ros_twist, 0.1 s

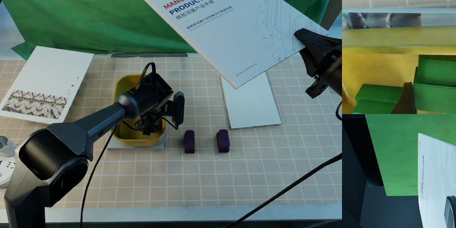R 328 -214 432, 85 53 2, -1 5 -100, 4. L 384 80 70, 25 17 -95, -97 11 -23, 65. Camera -4 5 732, 52 1 -86, 1 -100 -1

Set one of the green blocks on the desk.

right_twist: {linear: {x: 0.000, y: 0.000, z: 0.000}, angular: {x: 0.00, y: 0.00, z: 0.00}}
right_gripper: {position: 0.000}
left_twist: {linear: {x: -0.003, y: 0.008, z: 0.151}, angular: {x: -0.19, y: -0.27, z: -0.07}}
left_gripper: {position: 0.050}
